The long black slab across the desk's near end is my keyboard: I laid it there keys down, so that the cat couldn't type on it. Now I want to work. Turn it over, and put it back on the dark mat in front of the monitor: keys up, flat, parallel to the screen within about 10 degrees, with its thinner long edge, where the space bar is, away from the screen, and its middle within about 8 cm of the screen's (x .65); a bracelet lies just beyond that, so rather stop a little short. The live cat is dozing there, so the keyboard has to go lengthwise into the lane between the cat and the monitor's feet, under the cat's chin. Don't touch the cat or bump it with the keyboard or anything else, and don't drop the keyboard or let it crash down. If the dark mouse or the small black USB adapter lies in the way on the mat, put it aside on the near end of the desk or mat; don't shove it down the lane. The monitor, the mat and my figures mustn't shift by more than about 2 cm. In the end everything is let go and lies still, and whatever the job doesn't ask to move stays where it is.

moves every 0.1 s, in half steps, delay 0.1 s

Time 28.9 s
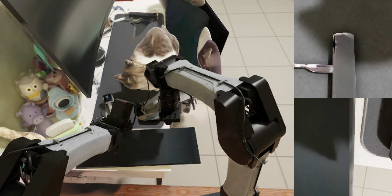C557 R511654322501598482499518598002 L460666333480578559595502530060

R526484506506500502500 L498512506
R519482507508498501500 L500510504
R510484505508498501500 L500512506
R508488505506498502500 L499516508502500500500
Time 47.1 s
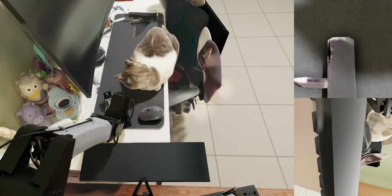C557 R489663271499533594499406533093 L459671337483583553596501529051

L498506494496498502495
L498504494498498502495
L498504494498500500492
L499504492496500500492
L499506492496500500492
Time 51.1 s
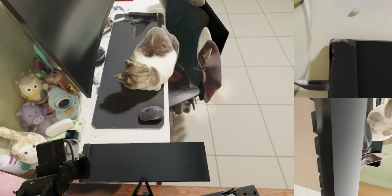C557 R489663271500533594499406533093 L435662293500588548600499503025

L443478518522538506500
L442474526525536508500
L456484533525530510500
L473482548531528514500
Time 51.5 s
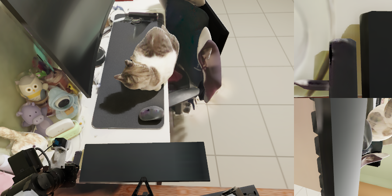C557 R489663271500533594499406533093 L426666287508589545600493497025

L478480558533522518500
L478486554531516518500
L477482550529512516500
L475480550529508516500
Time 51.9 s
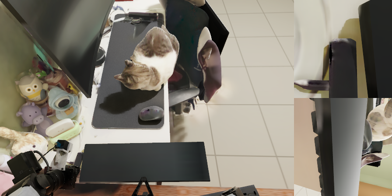C557 R489663271500533594499406533093 L426671288512588545599492489025

L477482544525508514500
L479486540521506515500
L480490535519506513500
L482496529517504513500
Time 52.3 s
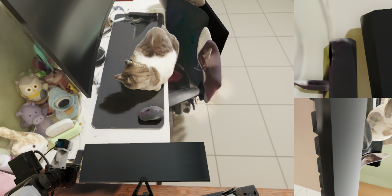C557 R489663271500533594499406533093 L425671290512586550599494487025

L482498523515502511500
L483496519511502511500
L485494517509502509500
L487494513507502510500
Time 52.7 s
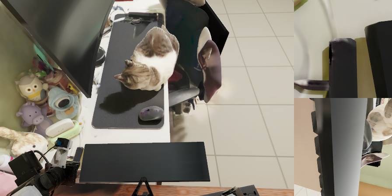C557 R489663271500533594499406533093 L424671292511584554599496486025

L487494511507502510500
L487494511507502510500
L487494511507502510500
L487494511507502510500
L487494511507502510500
L487492511507502510514
L489490511507502510512
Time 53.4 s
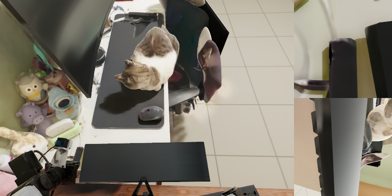C557 R489663271500533594499406533093 L424671292511584554599496485026

L487488511505502510508
L485490509503500510500
L482462507505500510500
L480432505505500510500
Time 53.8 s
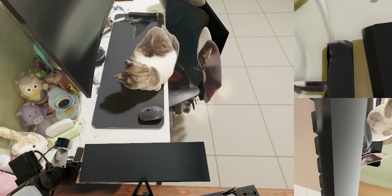C557 R489663271500533594499406533093 L425671292512583554599495485036

L476404504503498512500
L467382512507498514500
L457378509501490512500
L454388499493484511500
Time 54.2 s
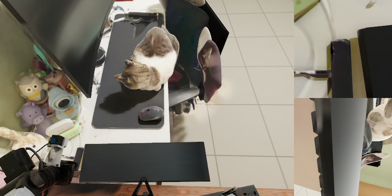C557 R489663271500533594499406533093 L424663290512585551599494487036

L462414499495484508500
L459416493491480509500
L455412489488474507500
L452412497493476511500
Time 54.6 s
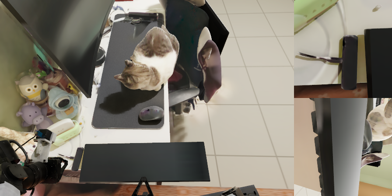C557 R489663271500533594499406533093 L420651288508590543600493496036

R499506518496500500500 L450408497493474511500
R499506518 L464434498497482510500
R497504514 L470450504501488510500
R492502505 L477464510507494512500
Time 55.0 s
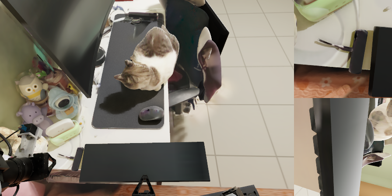C557 R490663273501535594499406535093 L415642286504594535599493507036

R492500501 L477466516511496513500
R496498500 L473464522515498515500
R496498500 L472462526517498517500
L474464524515498515500
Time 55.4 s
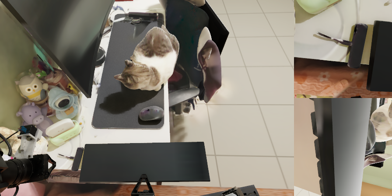C557 R489664273500536593499407536093 L416642285505594532599492509036

L479472519513500513500
L487484513509500507500
L494494506
hold
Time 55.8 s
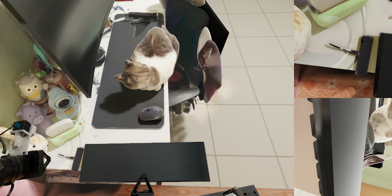C557 R489664273499535594499406535093 L413638287499593538600497509036

hold
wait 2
R505498514492498499500 L489476493492492499500
R508496528484498499500 L477450486484482499500
R506496524484498499500 L479456485484482497500
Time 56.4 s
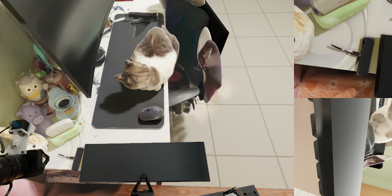C557 R489663274499536593498407536093 L411635288497592538599499511036

R494502524488498501500 L484466475478480494500
R489516521494496498500 L494480464473478490500
R494520526496496496500 L490476467473478490500
R493512521 L494486472479484491500
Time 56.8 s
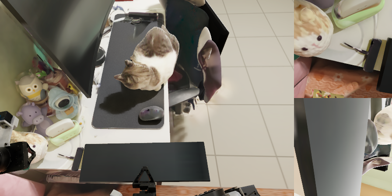C557 R490662278499541591499409541093 L407627288493594534598500518036

R489506515 L498492472479486491500
R489504509 L500496474481486491500
R493504511 L498490478483488491500
R495502510 L499492480483488493500
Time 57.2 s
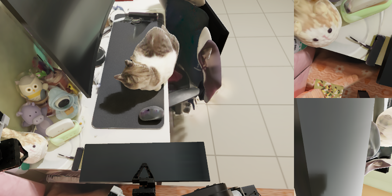C557 R489664281499542591497409542093 L405622286492596527597501526036

R495502510 L499494480483490493500
R493502509 L501498480485490493500
R495502510 L501498482485490493500
R495502510 L501498482485490493500
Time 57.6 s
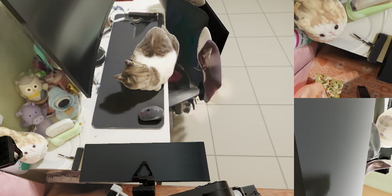C557 R489664283499542591497409542093 L403619285491597523595502530036

R496500506 L501502484487492493500
R496500504 L503506486489496493500
R496500502 L505510486489496493500
L505510490492498495500
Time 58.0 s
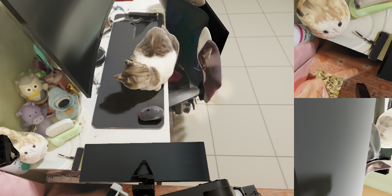C557 R489664283499542591497409542093 L403618284491597521595502532036

L503510492492498495500
L503510492492498495500
L504508494494498496500
L504504496
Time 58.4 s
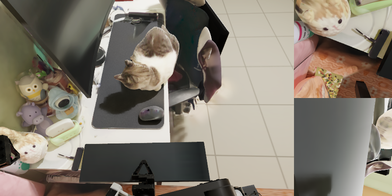C557 R489664284498542591498409542093 L403618283492598519594501533036

L504502498
L502500498
hold
hold
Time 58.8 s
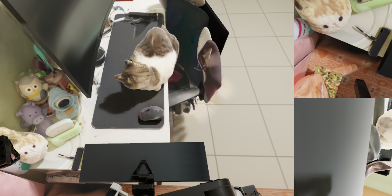C557 R489665284498542591498409542093 L403619283493598517594501534036

R500500506500500500460
R501502512500500500460
R499490514502500498460
R497472516506500498460
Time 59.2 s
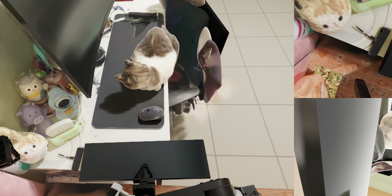C557 R489666284499545589498411545050 L403619283493598517594501534036

R495454516508498499460
R493444519508498499469
R495440518510498499469
R495440518510498499470
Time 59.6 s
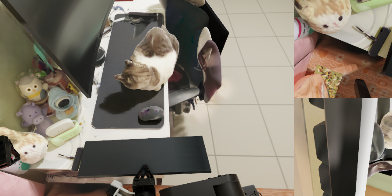C557 R489664285499547588499412547029 L403619283493598517594501534036

R496430522496498498471
R498418526482500499472
R498408530470500498490
R498408526464500498490
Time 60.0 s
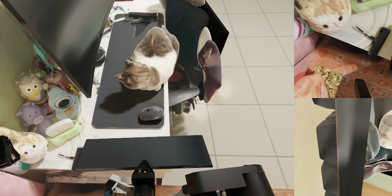C557 R490657288500554584500416554026 L403619283493598518594501534036

R491414521464498496490
R485416517464498498490
R477420518466500502490
R473422516468504508490
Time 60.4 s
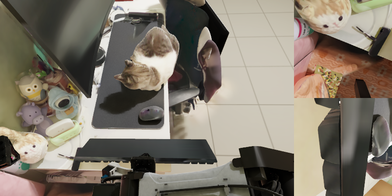C557 R490649290504575566502434575025 L403618283493598518594501534036

R469426514469508512490
R469430512467512514490
R467432510465512514490
R465440510465514512490
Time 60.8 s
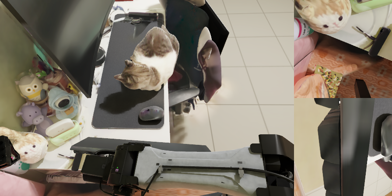C557 R488642292506588548509452587025 L403618283493598518594501534036

R464448506463514511490
R466452502461512511490
R468450500459512513490
R468448498457514515490
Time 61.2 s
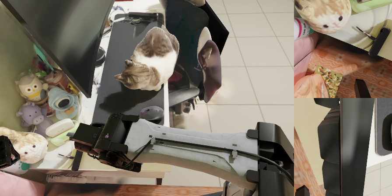C557 R485637294507596528520471594025 L403618283493598518594501534036

R466448496455514515490
R465448492453514515490
R471460488465508514490
R481468481477502512490
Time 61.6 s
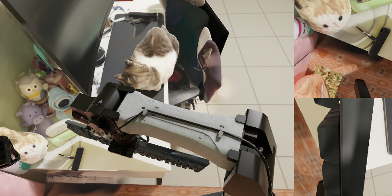C557 R482632297505600508531491595025 L403619283493598517594501534036

R487474479487498509490
R487474481491496509490
R483474485493496511490
R479474489495496512490
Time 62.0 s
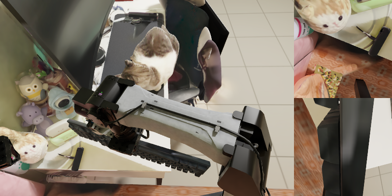C557 R482632296506600502532496595025 L403619283493598517594501534036

R479478491497498512490
R483486493499498508490
R492494495
R496498496
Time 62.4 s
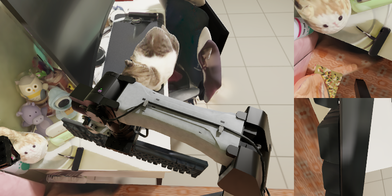C557 R480629295502600500532499595025 L403619283493598517594501534036

hold
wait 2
R496500494490510507490
R491500489479522515490
R487500485469532520490
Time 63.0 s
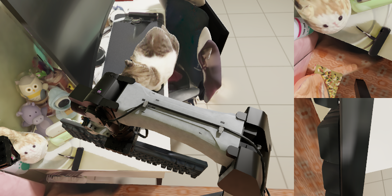C557 R480629294501600499532501595025 L403619283493598517594501534036

R487500483464540525490
R487502481462542525490
R486500475460542527490
R484490469458542531490
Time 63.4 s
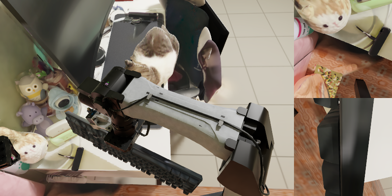C557 R478631294492599485546517587025 L403619283493598517594501534036

R480480467458542535490
R478476469459540541490
R476478472457538543490
R476482476457536547490
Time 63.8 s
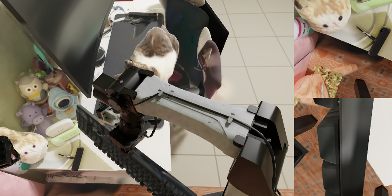C557 R479632291479594473559534573025 L403619283493598517594501534036

R474482478457534551490
R473482482458532555490
R473478484460530561490
R469472488460528567490
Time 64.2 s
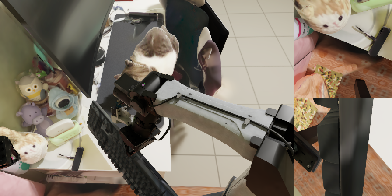C557 R481636290463586466567551555025 L403619283493598517594501534036

R469470490463526571490
R469464492463524575490
R470462494465522577490
R468462500467518578490
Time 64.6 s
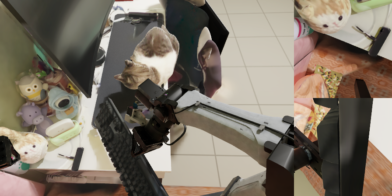C557 R484641290444574464565567536025 L403619283493598517594501534036

R466462506469514580490
R461472523473506580490
R458480537478502582490
R457484539481496577490
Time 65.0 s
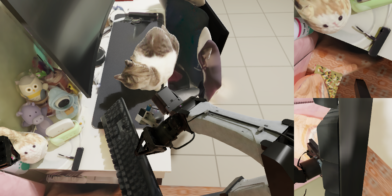C557 R485646292429562467559578520025 L403619283493598517594501534036

R462486531485492571490
R469474512490488563490
R474468502490488555490
R481472493489488545490
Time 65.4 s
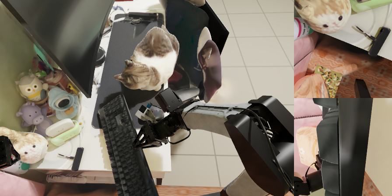C557 R481654301419549468546587515025 L403619283493598517594501534036

R485478493489490539490
R489474489488490537490
R493478486488492533490
R497484484486494529490
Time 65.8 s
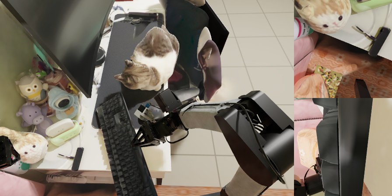C557 R480656302417546469543589516025 L403619283493598517594501534036

R497482484486494529490
R499486484486494527490
R499492486486494523490
R501496486487496521490
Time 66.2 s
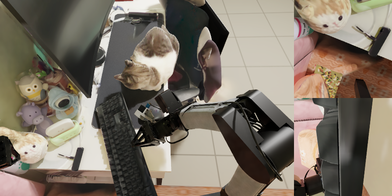C557 R480657303416544469541590516025 L403619283493598517594501534036

R501500486487496519490
R503504486487498517490
R503510488489498515490
R503508486489498513490
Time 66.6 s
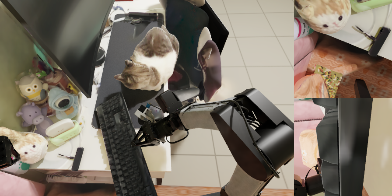C557 R480657303415543469540590516025 L403619283493598517594501534036

R503508486489498513490
R503506486489498511490
R505506486489498511490
R505506486489498511490
R503506486489498511490
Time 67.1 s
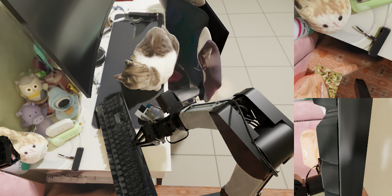C557 R480657303415542468539591515025 L403619283493598517594501534036

R503504486491498511490
R503502486490498507490
R501500488492498505490
R501498488492498503490
